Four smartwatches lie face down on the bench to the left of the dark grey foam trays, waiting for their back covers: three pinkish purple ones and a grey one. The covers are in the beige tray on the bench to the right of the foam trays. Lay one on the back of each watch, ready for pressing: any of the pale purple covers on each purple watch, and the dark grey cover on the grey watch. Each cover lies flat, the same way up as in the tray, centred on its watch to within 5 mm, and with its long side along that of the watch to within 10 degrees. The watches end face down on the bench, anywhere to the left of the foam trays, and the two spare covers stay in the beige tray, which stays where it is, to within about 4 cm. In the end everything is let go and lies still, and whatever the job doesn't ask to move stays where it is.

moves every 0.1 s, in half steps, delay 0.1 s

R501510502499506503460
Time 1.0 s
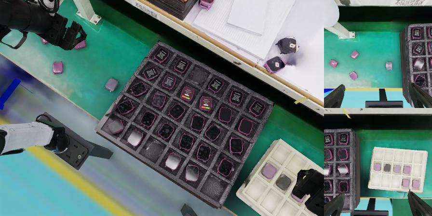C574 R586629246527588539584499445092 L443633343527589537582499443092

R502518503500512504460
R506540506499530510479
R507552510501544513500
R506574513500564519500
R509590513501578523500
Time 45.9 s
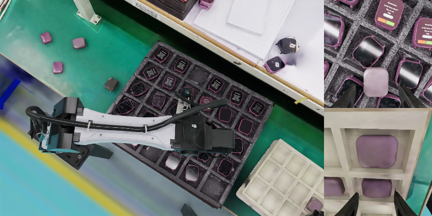C574 R608699209499600501439500421050 L514678288503595532600499493061

R499514498 L493514497
R499514498 L493514497
R499512498 L493514497
R502506499 L494512499
L496508498
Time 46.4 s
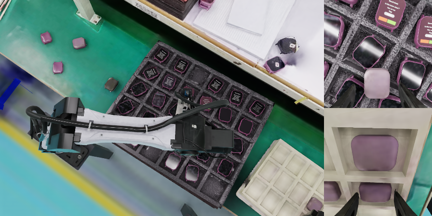C574 R607701208497600500439498421050 L513679288502595532600500493061

L499504498
hold
hold
hold
R503500501500500500487 L499502498500500500470
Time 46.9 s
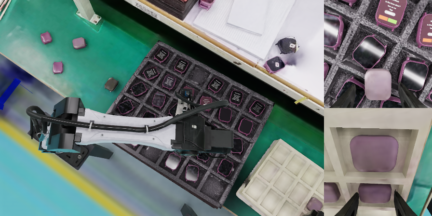C574 R607701208497600500439498421050 L513680287502595532600501491061

R501500502500500500487 L499502498500500500470
R501498502500500500493 L499500498500500500487
R503498501500500500494 L500498500500500500494
R503498501500500500494 L500500500500500500494
R503498501500500500504 L500498500500500500494
R506490501500500496500 L500490500500500496504
R508480502502500492500 L500480500498500494500
R517458504504500483500 L500458500499500487500
R523438506505500475500 L500436500499500479500
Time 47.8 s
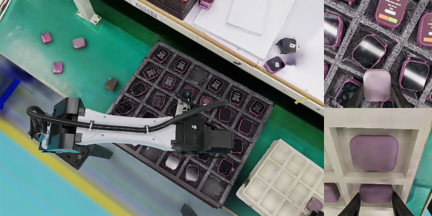C574 R607701208497600500439498421044 L513680287502595532600501491037

R506412517505498475500 L475418514498498482500
R485398531504498481500 L451408527499498484500
R443402556501496490500 L408432550499498491500
R414410581500492496500 L375460571500496500500
R392420591497490499500 L359480584502496503500
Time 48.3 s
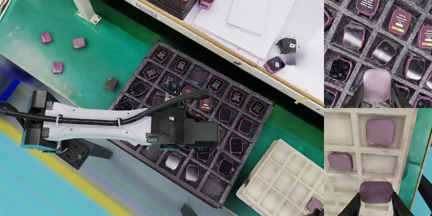C574 R601688214502600502442502418044 L503671291506595531600496492037

R388426589498490501500 L362488582502498503500
R388430589499488498500 L363492579502498503500
R387432590502488499500 L363494579502498503500
R385436591504488495500 L362498577
R383440592506488494500 L362502575502502499500
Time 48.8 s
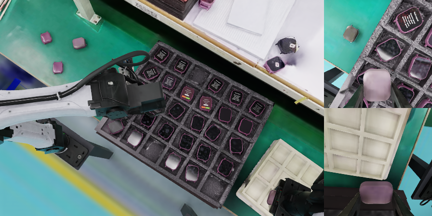C574 R576676233495600497459495409044 L473671308500595531600501498037

R381448591506488494500 L363508572502502499500
R377452589507490496500 L365514571
R376464588505490497500 L363522567500506500500
R372474585502490499500 L365528564498510501500
R371478584502490499500 L367532560499514503500
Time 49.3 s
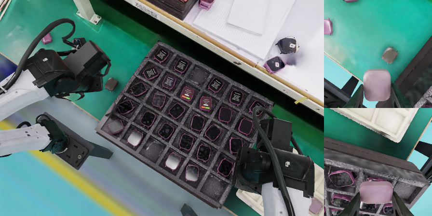C574 R550667254498600498477498403044 L442676325498595532600499509037

R370478582502490499500 L370534557499518503500
R377486582502488499500 L377538553499520503500
R384494582502488499500 L388538551498522501500
R410510570502490499500 L414544544498522501500
R431522559502490499500 L438548537497520499500
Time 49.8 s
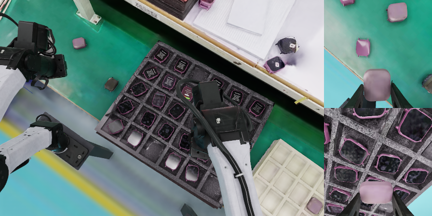C574 R525666273499600498491497400044 L413685339496595531599500513037

R458522542502494499500 L467542523499518498500
R471518533 L485532517499514498500
R483506518 L497516509501510497500
R488496510 L499504506
R489492505 L498496504
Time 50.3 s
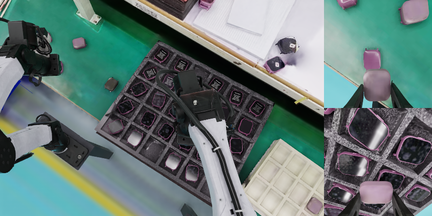C574 R519671280499600495495495400044 L407693343498596529600501505037

R489492505 L498494504
R488492503 L498494504
R488492503 L498494504
R492494503 L498494504
R497496502 L499494503
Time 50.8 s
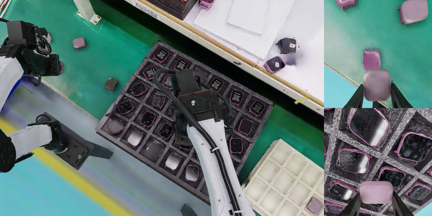C574 R518671280499600496495496400044 L407693343499596529600500505037

L499494503
L499496503
L498496501
L498496501
hold
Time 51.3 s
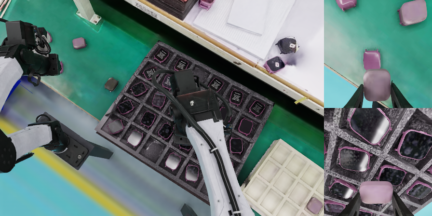C574 R517671280499600497495497400044 L407692343499595530600499505037

hold
hold
R499504506 L496510505
R494508513 L495520510
R490516518 L493536514
R488528522 L490550511494498499500
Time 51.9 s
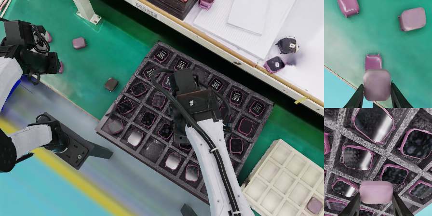C574 R517670282499600499495499400044 L406693346499594533600499505037

R489532519 L491550508493498500500
R492528517 L492546505493500500500
R494522513 L495540503493500500500
R495518510 L496534500494500499500
R496516505 L498528497494500499500
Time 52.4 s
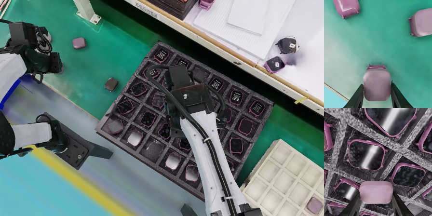C574 R515674286499600499495499400044 L404700349498594533600500506037

R498516504 L500522496
R499514503 L501518494494502499500
R500512500 L501514494
R500510500 L501514494
R500510500 L501514494
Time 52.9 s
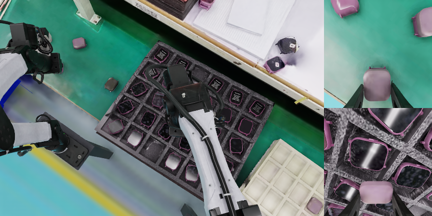C574 R514675286499600499495499400044 L403702349499594533600499506037

R500510500 L501512494
R502508499 L501510494
R502506499 L501504497
R502502499 L501504497
hold
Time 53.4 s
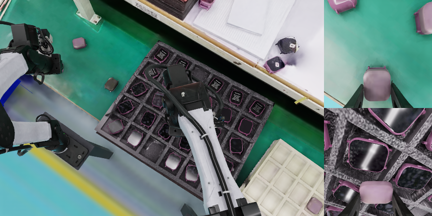C574 R514676286499600498495498400044 L404703349499595531600499505037

hold
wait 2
R500502500500500500523 L500500500500498500523
R500502500500500500523 L500500500500498500523
R501502497500500500513 L500500500500500500513
R501500497
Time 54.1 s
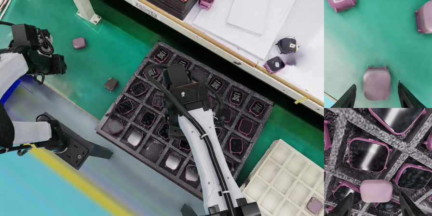C574 R514676287499600498495498400066 L404703349499595531600499505059

R501502497
hold
R501496497 L499490503503498501500
R501490497503500501500 L500480507508498502500
R501476497507500503500 L498456516518500502500
R501464497509500503500 L496434524527500504500
R502444496514500503500 L520416506522500505500
R504424495518500505500 L543410486514500503500
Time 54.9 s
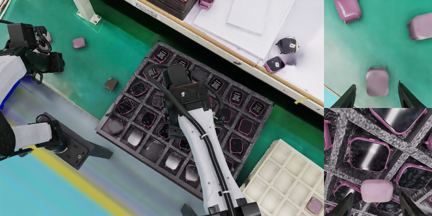C574 R514676287499600498495498400066 L404698350498593537600500505060

R524412482514498503500 L583408463506500501500
R546410468509496499500 L603406457506496501500
R572426453505488497500 L617412446503492501500
R595442444505484492500 L618418443501486502500
R606458429501476487500 L620420442503482501500
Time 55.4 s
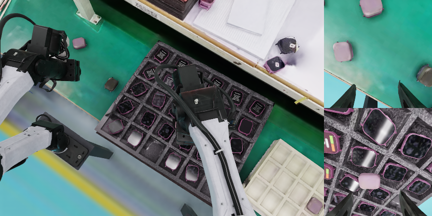C574 R520665281500600501497501400066 L426686335502595530600500494060

R607470419497470485500 L621422443503478498500
R609476418499466484500 L624430446508476497500
R608478416499464484500 L628436448511476495500
R608478416502462484500 L632444446515478493500
R607478419504460483500 L633448445515478493500
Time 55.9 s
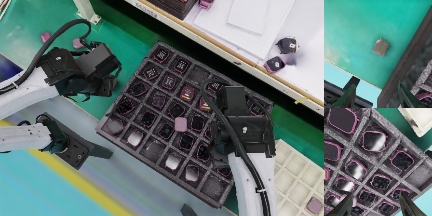C574 R542661266508600499510498401066 L455676318500597525599503490060

R604480421504460483500 L637454443515480493500
R600482423504458483500 L638458442513482491500
R589486428502458484500 L639460439513486491500
R579488435501458483500 L641460438512488492500
R562488445500460486500 L639466439511492491500
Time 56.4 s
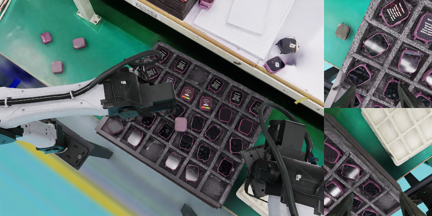C574 R563658252516599505528500404066 L484670302499596527600503492060

R551490453499464487500 L637472440511494491500
R535492463499472491500 L612490449509494492500
R526494471498478494500 L593506459509496492500
R514494481500484496500 L554514477508496495500
R506496487501490497500 L531516489509496496500
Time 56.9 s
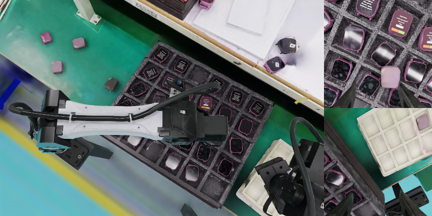C574 R572657246521598508542498409066 L508672290500596528600502492060

R501496490503494498500 L518502498508498495500
R501496490 L513492501508498495500
R501494490 L508490502509500496500
R501494490 L507490503509500496500
R500496493 L507490503508500497500
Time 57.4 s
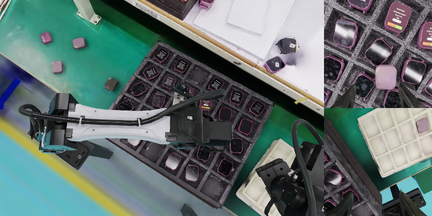C574 R572657245522597509545498411066 L510674288500596528600502494060

R498498497 L508490505508500497500
L508490505508500497500
L507492503
L504494502
hold
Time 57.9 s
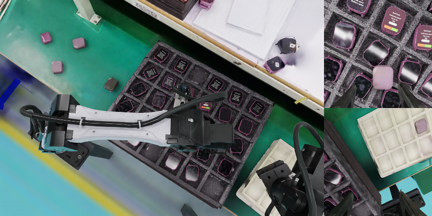C574 R573656245522597509545498411066 L512673289502595532600500494060

hold
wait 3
L501510497
L504518495498502501500
L506530494
L507538493498504501500
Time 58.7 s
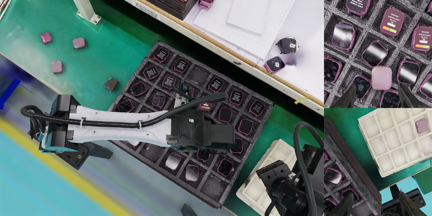C574 R572656245522597510546499411066 L512673289503595532600499494060

L500542493499504506500
L496542493500504507500
L494534494499504506500
L492530495499502506500
L492522498499502506500
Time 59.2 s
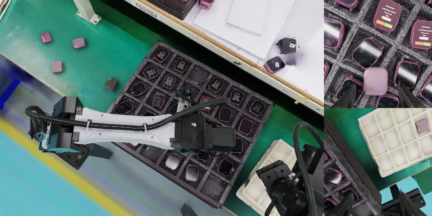C574 R572656245522597510546499411066 L514677288504595532600498493060

L492518498
L492518498
L492518498
L492518498
L493512497
L496508498
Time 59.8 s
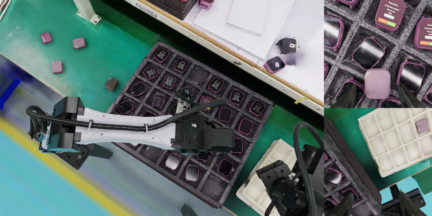C574 R572656245522597510546499411066 L514679288502595532600500493060

L499504498
hold
hold
hold
L501500497498500501471
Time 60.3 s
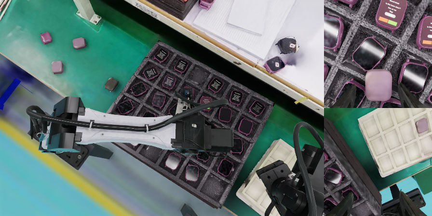C574 R572656245522597510546499411066 L513680288502595532600501492060

L499500498498500501471
L501500497500500500487
L501500497500500500494
L501500497500500500494
L499500498500500500494
L501490497498500497504
L500480500498500494500
L500454500499500487500
L500430500497500481500
L469414522498500482500
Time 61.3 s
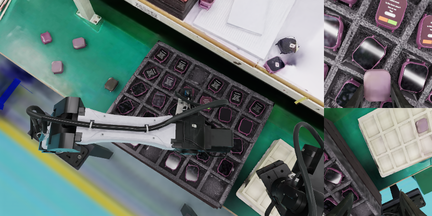C574 R572656245522597510546499411066 L513680288502595532600500492037

L439406546498498482500
L395430577501496490500
L369462604501492497500
L361486609502490503500
L361496606502490506500
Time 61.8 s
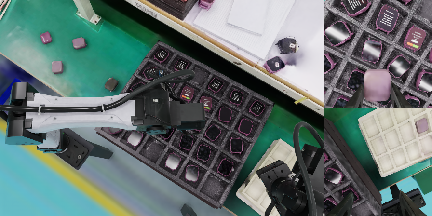C574 R572656245522597510546499411066 L496670299505595531600496496037

L362498603502490506500
L362498603502490503500
L361500602503490501500
L360502600503492501500
L358508597503494501500
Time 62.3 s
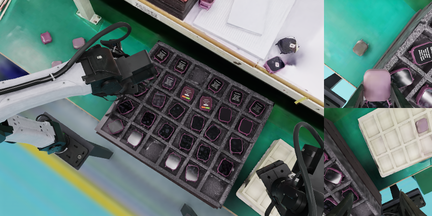C574 R572656245522597510546499411066 L466673322496595530599501510037

L360512593503496501500
L361516590501496502500
L362520589501498502500
L361522587500500500500
L363522586500500500500
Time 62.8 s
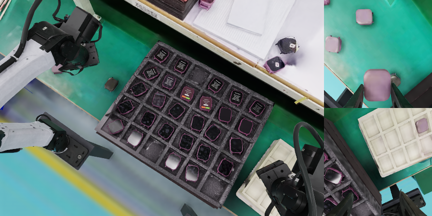C574 R572656245522597510546499411066 L436677344493595530597499525037

L366524584498500501500
L369532585497500502500
L374526589498500501500
L378514598504500500500
L398512592509500499500
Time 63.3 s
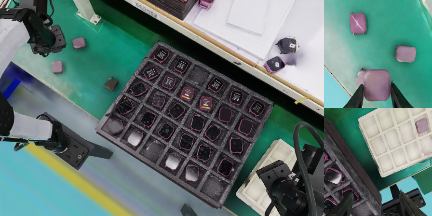C574 R572656245522597510546499411066 L406687362489596525594501535037

L416518580509500499500
L450518556507502500500
L469512544509502499500
L483496530510502501500
L486484523510500501500
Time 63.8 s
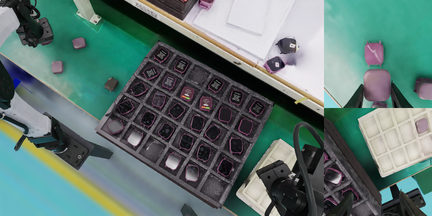C574 R572656245522597510546499411066 L394695372489596525593501536037

L488480518509498499500
L489480516507498500500
L488480518507498500500
L488480518507498500500
L490482514507498500500
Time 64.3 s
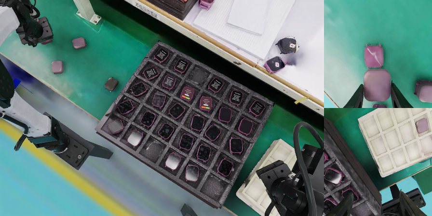C574 R572656245522597510546499411066 L393695374489596526594501535037

L495488508
L499492506
L499492506
L498492504
L499494503
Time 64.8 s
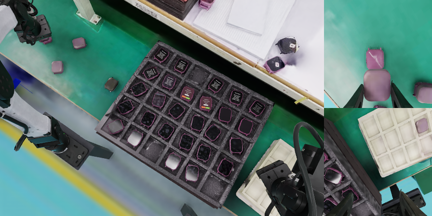C574 R572656245522597510546499411066 L392693375489596527593500536037

L498496501
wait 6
L498506504
L495516510500498500500
L491530515
L489546516497496499500
L489556512494496499500
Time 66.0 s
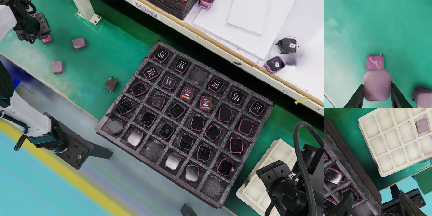C574 R572656245522597510546499411066 L391694378489594531593499537037

L492556505492496498500
L494550502492498498500
L497546499492498498500
L498540497492498498500
L498536494492498498500
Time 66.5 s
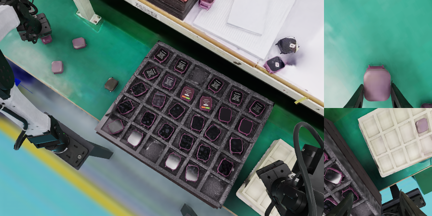C574 R572656245522597510546499411066 L389699381488594532593499538037

L500532493492498498500
L502528492492500498500
L502526492492500498500
L502524492492500498500
L502524492492500498500
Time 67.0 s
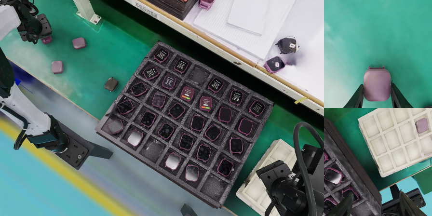C574 R572656245522597510546499411066 L389701381488594531593499538037

L500520493
L501510494
L501504497
L501504497
L501504497
L501504497
L501504497
hold
L501504497
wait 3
L501502497500500500523
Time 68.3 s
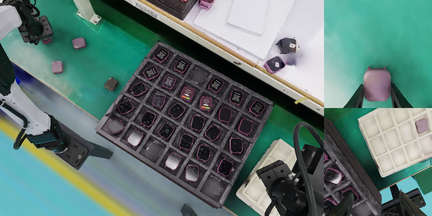C574 R572656245522597510546499411066 L389703381489595529593500538037

L501502497500500500523
L501500497500500500513
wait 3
L500488500503500501500
L499478503506500501500
L498454508514500503500
L497432514519500504500
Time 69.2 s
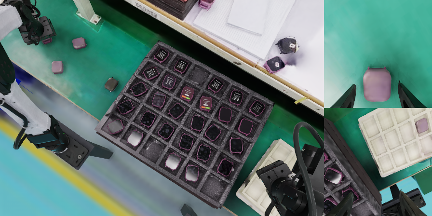C574 R572656245522597510546499411066 L389703381489595528593500538060

L517406489514500503500
L537396462503500501500
L567398431500498500500
L591400420503498501500
L598412408506496501500
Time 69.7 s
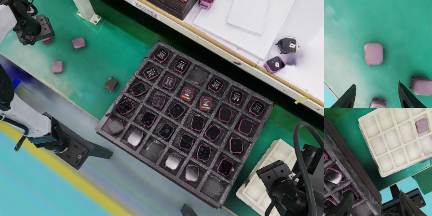C574 R572656245522597510546499411066 L397689371491596526593499536060

L592432400505492504500
L576452411505488504500
L561462425505486504500
L537472447505486504500
L523480461505486504500
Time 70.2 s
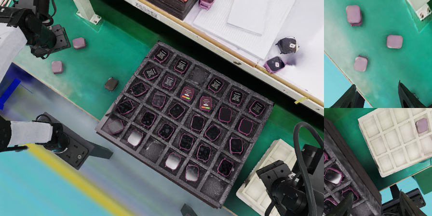C574 R572656245522597510546499411066 L416676353492596527594499533060

L508490478505488504500
L499496487505490504500
L493498493503492505500
L494498494503494505500
L494496494503496505500
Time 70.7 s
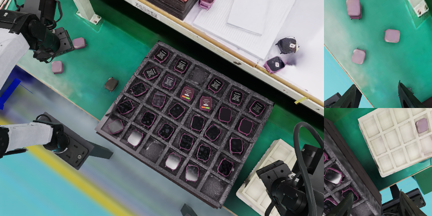C574 R572656245522597510546499411066 L419674350491596527593498537060

L494496494503496505500
L495498496
L496498498
hold
hold
